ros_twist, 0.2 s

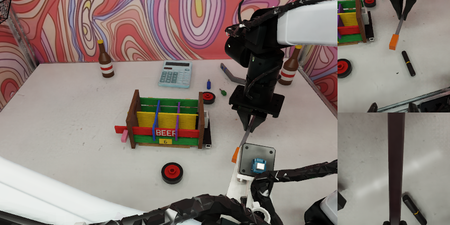R 240 -217 106, -3 -4 -100, -50 -86 5, 8. L 15 -124 186, 81 -28 -51, -30 -95 4, 29. Camera -127 -34 495, 74 2 -68, 0 -100 -3

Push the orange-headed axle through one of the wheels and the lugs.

right_twist: {linear: {x: -0.052, y: 0.040, z: 0.024}, angular: {x: -0.01, y: 0.00, z: 0.19}}
right_gripper: {position: 0.000}
left_twist: {linear: {x: 0.000, y: 0.000, z: 0.000}, angular: {x: 0.00, y: 0.00, z: 0.00}}
left_gripper: {position: 0.030}
